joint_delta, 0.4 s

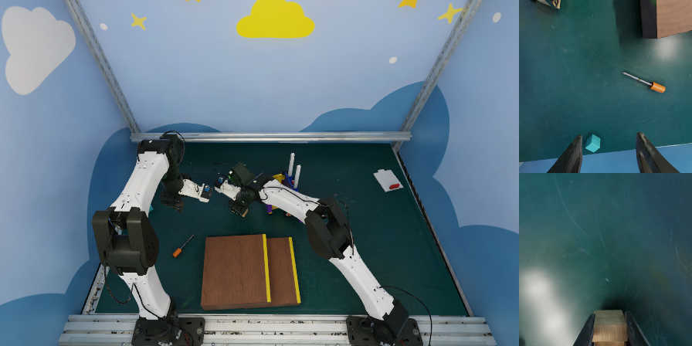R joints 47 146 126 -41 -8 -14, 409 143 34, 23 44 -87, 88 -47 0, 28. L joints -1 105 98 -82 1 98, 342 296 164, 1 -2 -100, -99 15 -1, 48. Camera -126 36 892, 63 1 -78, 0 -100 -1

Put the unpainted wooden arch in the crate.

R499491521475500499472 L500500500500500500499
